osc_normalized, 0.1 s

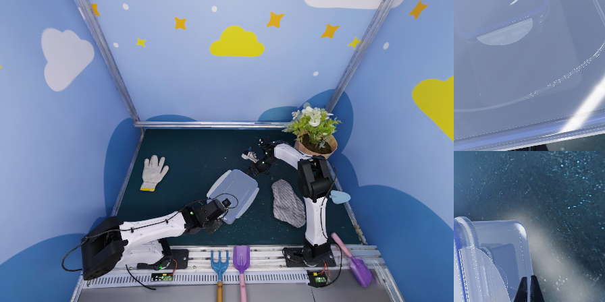R 371 -72 52, -15 62 -77, 56 -59 -58, 0. L 156 95 47, 39 -29 -87, -79 -60 -15, 0. Camera -136 69 885, 63 -3 -78, -2 -100 3

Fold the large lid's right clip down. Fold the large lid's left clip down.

[-0.012, 0.008, 0.004, 0.000, 0.014, 0.003, 1.00, -0.015, 0.018, -0.009, 0.016, 0.019, 0.008, 1.00]
